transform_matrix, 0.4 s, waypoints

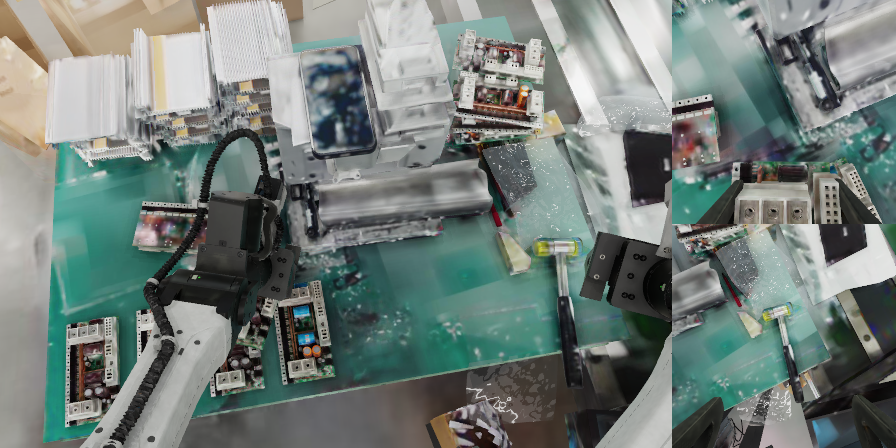R 198 -371 240, 44 -21 -87, -43 -90 1, 93. L 345 36 92, 50 -20 -84, -40 -91 -2, 61. Camera 62 -15 802, 40 -7 -91, -16 -99 0
right matrix: 0.792 -0.426 0.438 0.198 -0.369 -0.905 -0.213 -0.371 0.487 0.007 -0.873 0.240; gripper: 0.093
left matrix: 0.767 -0.404 0.498 0.345 -0.349 -0.915 -0.204 0.036 0.538 -0.018 -0.843 0.092; gripper: 0.061

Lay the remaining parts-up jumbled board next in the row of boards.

right matrix: 0.792 -0.425 0.439 0.198 -0.368 -0.905 -0.212 -0.371 0.488 0.006 -0.873 0.240; gripper: 0.094
left matrix: 0.814 -0.020 0.580 0.302 -0.019 -1.000 -0.009 -0.081 0.580 -0.004 -0.814 0.082; gripper: 0.047
